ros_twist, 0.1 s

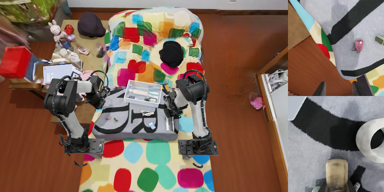R 264 -191 18, 20 11 -97, 43 -90 -1, 23. L 259 277 134, -1 1 -100, -58 -82 0, 33. Camera -188 -24 1132, 47 1 -88, 1 -100 -1

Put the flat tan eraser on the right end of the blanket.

right_twist: {linear: {x: 0.000, y: 0.000, z: 0.000}, angular: {x: 0.00, y: 0.00, z: 0.00}}
right_gripper: {position: 0.000}
left_twist: {linear: {x: 0.000, y: 0.000, z: 0.000}, angular: {x: 0.00, y: 0.00, z: 0.00}}
left_gripper: {position: 0.032}
